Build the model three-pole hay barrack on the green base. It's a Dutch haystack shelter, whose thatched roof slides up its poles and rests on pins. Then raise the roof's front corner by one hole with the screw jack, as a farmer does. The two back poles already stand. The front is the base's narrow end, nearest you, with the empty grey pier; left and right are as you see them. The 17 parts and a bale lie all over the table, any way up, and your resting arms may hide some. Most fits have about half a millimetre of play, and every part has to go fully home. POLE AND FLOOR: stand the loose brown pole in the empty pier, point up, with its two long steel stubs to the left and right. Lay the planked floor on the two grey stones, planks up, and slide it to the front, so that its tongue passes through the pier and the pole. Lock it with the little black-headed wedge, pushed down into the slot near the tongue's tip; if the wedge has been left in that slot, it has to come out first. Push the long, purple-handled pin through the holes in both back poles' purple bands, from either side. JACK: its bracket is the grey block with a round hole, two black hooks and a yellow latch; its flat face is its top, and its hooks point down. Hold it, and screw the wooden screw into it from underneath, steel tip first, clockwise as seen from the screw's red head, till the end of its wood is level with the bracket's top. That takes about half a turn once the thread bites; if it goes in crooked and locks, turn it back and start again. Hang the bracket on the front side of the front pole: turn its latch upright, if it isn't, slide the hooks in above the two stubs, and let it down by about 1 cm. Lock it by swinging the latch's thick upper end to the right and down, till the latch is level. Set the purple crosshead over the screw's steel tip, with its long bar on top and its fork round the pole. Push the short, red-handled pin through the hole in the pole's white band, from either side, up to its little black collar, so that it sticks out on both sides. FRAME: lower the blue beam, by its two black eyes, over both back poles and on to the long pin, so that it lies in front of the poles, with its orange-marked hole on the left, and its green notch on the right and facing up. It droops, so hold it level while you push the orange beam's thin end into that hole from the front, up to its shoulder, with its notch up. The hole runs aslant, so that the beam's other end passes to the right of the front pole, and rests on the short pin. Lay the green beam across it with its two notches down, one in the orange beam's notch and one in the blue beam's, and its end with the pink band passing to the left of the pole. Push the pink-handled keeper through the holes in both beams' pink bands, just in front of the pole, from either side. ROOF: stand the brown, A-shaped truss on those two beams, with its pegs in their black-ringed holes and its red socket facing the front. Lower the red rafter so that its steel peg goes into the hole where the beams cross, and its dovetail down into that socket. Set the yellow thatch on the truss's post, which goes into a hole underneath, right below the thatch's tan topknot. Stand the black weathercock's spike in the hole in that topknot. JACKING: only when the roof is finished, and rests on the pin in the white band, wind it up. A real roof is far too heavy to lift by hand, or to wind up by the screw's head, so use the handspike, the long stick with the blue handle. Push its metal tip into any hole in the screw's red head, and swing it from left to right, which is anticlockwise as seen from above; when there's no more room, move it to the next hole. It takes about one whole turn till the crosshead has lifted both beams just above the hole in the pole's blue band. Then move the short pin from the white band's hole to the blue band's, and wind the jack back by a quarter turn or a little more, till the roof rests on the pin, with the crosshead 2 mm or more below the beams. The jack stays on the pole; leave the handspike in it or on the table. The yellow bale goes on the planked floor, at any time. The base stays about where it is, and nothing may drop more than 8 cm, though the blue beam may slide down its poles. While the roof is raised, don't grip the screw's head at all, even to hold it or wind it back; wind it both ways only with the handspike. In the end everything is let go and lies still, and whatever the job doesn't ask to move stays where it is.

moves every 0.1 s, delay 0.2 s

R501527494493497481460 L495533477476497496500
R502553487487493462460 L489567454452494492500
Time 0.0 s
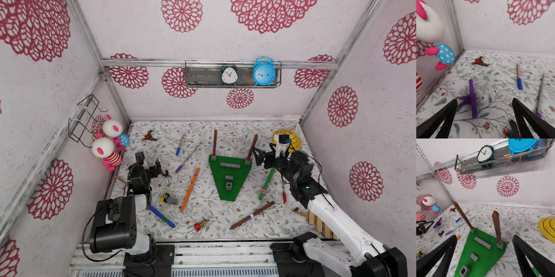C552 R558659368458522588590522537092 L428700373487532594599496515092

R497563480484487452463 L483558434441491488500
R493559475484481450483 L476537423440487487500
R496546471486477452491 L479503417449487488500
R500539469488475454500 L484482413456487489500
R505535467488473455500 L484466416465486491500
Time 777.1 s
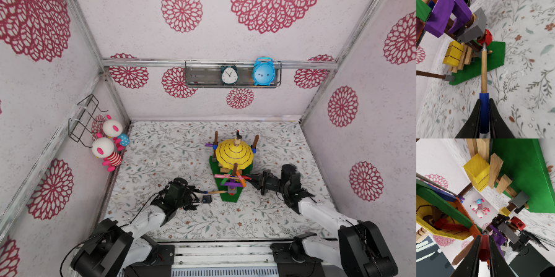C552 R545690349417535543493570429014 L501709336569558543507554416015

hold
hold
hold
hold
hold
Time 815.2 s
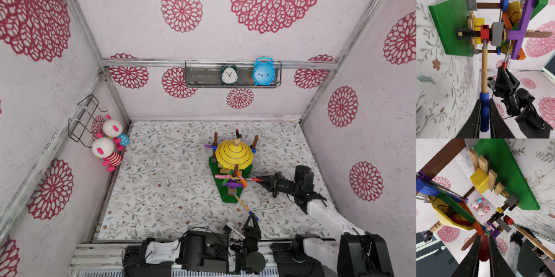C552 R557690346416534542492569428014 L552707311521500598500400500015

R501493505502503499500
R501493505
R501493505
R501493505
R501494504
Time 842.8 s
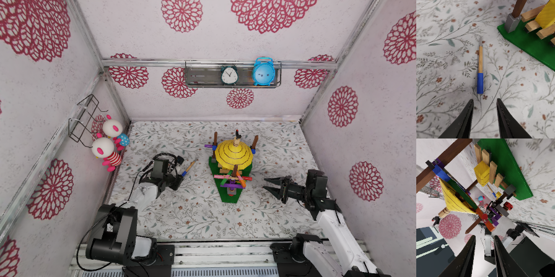C552 R562681338417534544491570430031 L468710359536576553583499444039

L497478499502501499500
L498481501
L499482503503501499500
L499484503503501500500
L499485503503501500500
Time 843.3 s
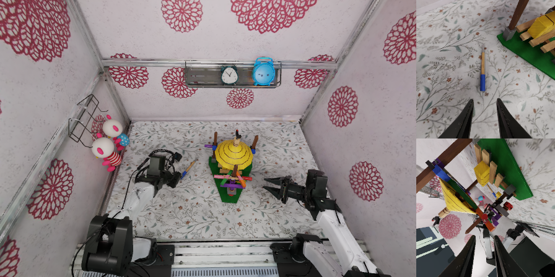C552 R562681338417534544491570430031 L467704359536576554583499445039

L499485503503501500500
L499485504504501500500
L499487504503501499500
L499492502
L500498500
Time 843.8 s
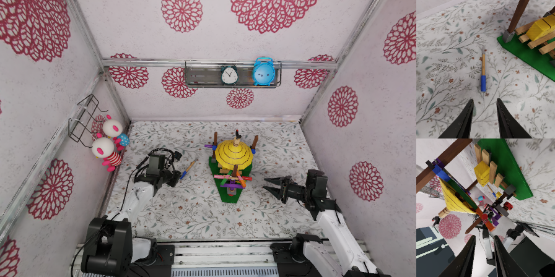C552 R562681338417534544491571430031 L467701359537575555583501445039

hold
hold
hold
hold
hold
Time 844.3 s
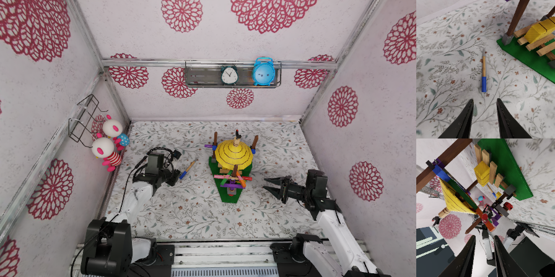C552 R562681338417534544491571430031 L467700360537574556583500444039

hold
hold
hold
hold
hold
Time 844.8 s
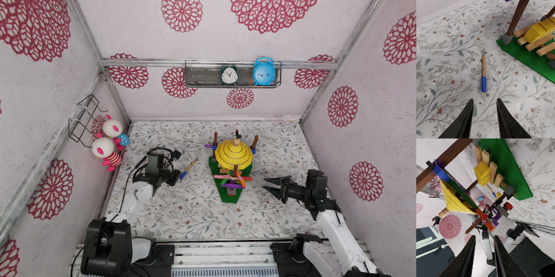C552 R562681338417534544491571430031 L467700360538574556583500444039

hold
hold
hold
hold
hold
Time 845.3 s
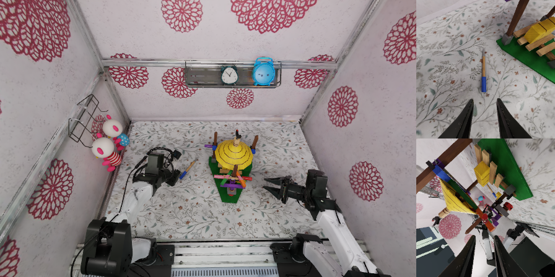C552 R562681338417534544491571430031 L467700360538574556583500444039

done
